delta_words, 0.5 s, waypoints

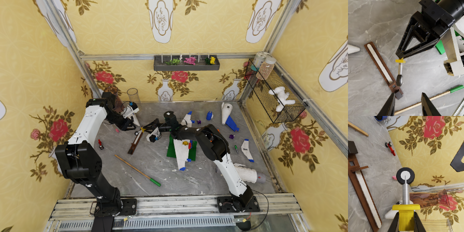R -179 723 502, -98 19 5, -17 -93 32, 18. L -235 640 460, 46 87 19, 68 -21 -70, 34. Camera 849, 0 77 64, 100 0 0

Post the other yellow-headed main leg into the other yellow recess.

R right 1 up 37 near 10 tipaway 8 ccw 3 tipleft 5 close 14 L tipaway 0 open 1
